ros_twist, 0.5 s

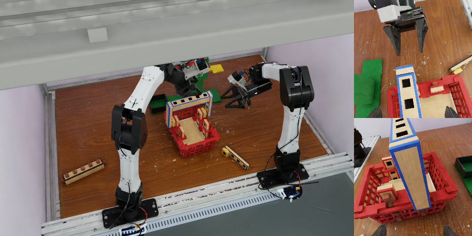R 314 -166 163, 0 94 -33, 99 -6 -16, 59. L 293 -23 295, 4 -76 -65, -99 6 -13, 60. Camera -598 311 1164, 65 -19 -74, -27 -96 1

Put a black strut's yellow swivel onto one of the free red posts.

right_twist: {linear: {x: -0.075, y: 0.036, z: -0.017}, angular: {x: -0.03, y: -0.26, z: 0.01}}
right_gripper: {position: 0.060}
left_twist: {linear: {x: -0.061, y: -0.034, z: 0.025}, angular: {x: 0.13, y: -0.31, z: -0.39}}
left_gripper: {position: 0.056}
